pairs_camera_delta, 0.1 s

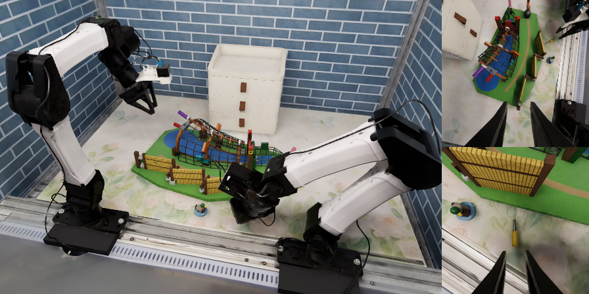R 64 181 842, -18 40 90, 93 -23 28, 29. L -202 -118 889, 49 70 51, -4 61 -79, 37. Camera 704, 0 -79 -62

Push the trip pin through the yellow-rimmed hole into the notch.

R: position x=-3 y=+0 z=+3 rotation rx=+0.2 ry=-0.8 rz=+0.2 grip=+1 | L: position x=+0 y=+0 z=+0 grip=+1
